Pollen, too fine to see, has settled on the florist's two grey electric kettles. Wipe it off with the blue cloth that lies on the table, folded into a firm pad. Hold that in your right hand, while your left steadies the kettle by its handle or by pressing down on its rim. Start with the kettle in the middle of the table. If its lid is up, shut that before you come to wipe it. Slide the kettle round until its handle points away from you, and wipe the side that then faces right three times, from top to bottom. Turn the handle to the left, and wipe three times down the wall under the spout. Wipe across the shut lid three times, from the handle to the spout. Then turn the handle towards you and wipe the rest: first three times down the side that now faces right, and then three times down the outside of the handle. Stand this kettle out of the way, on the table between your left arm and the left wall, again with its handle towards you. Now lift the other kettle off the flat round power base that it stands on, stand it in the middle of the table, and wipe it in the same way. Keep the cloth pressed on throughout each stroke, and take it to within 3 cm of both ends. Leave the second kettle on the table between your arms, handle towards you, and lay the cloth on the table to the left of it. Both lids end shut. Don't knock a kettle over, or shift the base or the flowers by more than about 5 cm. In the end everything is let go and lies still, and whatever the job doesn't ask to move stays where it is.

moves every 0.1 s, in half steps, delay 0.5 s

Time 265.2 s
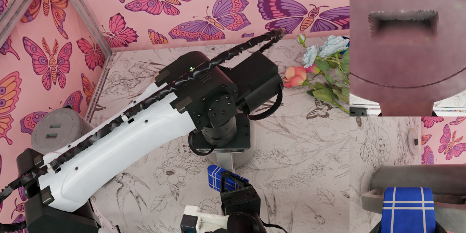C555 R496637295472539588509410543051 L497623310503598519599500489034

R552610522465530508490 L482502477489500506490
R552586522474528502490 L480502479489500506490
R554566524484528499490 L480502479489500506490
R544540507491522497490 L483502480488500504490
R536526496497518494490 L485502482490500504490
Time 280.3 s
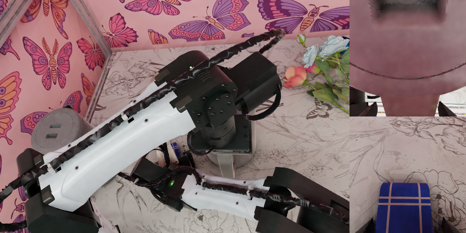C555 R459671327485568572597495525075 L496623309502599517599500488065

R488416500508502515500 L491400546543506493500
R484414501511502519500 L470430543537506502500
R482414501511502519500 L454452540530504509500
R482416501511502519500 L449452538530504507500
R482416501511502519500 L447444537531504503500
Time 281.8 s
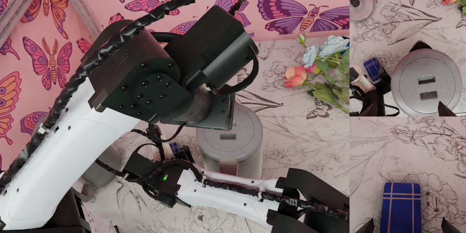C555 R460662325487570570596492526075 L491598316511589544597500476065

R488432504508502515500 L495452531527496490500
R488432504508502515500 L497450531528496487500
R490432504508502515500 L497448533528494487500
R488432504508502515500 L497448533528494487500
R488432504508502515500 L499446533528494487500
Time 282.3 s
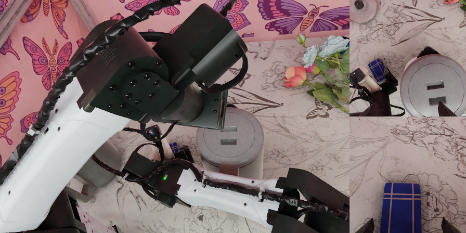C555 R460662325487570570596492526075 L488597317510589545597502474065

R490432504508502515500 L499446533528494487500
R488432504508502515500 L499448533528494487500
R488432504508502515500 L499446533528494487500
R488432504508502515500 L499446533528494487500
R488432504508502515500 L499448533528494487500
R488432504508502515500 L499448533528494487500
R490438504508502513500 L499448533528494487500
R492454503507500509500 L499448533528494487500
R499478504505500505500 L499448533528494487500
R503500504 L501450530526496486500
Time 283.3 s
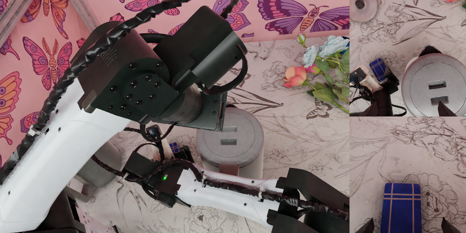C555 R460661325487570570596493525075 L488598317510589545596503474065

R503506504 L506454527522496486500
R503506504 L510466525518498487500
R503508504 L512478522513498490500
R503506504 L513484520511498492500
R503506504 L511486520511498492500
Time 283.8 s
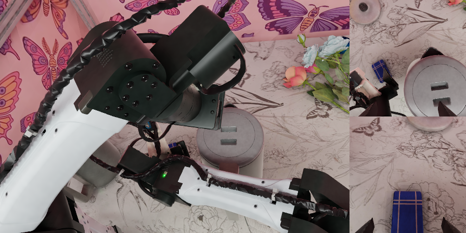C555 R458652325482567572597498525075 L487596318509587548597504475065

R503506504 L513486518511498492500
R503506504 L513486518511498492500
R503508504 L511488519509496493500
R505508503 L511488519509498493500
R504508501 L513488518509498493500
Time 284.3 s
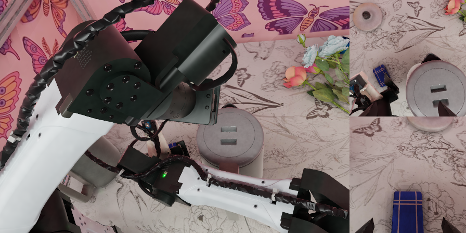C555 R458652325482567572597499525075 L486593319512585551597502475065

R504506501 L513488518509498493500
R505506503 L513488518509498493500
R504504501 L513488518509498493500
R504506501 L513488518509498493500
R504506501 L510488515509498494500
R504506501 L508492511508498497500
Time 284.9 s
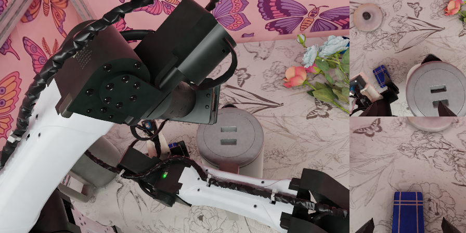C555 R458653325482566573597499525075 L486593319512585552597502475065

R504506501 L505494507
R504504501 L503498504
R504506501 L502498502
R504504501
R504504501
R504504501
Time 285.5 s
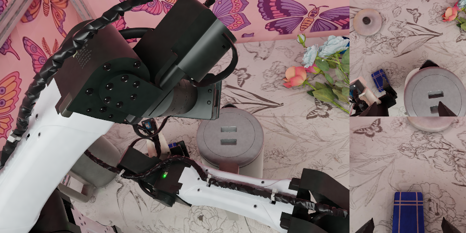C555 R458653325482566573597499525075 L488591321513583555597500476065

R504504501
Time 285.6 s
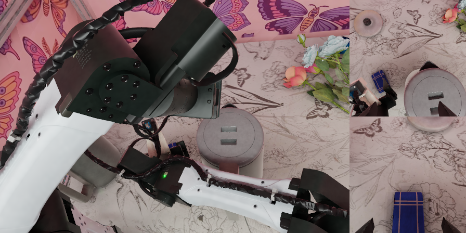C555 R458653325482566573597499525075 L488591321513582555597500476065

done
